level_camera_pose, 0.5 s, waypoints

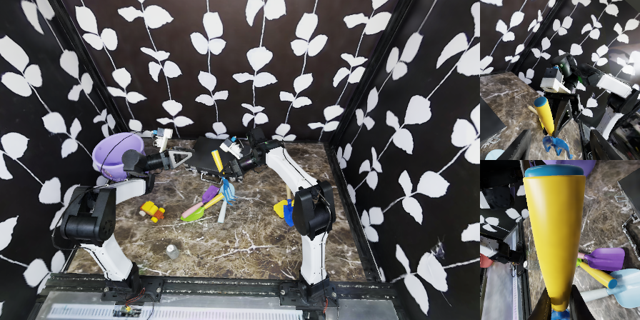R -53 665 490, -86 51 -9, 30 63 71, 18. L -173 585 518, 97 -13 20, 7 -62 -78, 60. Camera 875, 1 77 64, 100 -2 0
R487666372414551491530563571018 L457646379597487520507438422060

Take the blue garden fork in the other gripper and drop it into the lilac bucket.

R479658373409536481506558581000 L457646379597487520507438422059
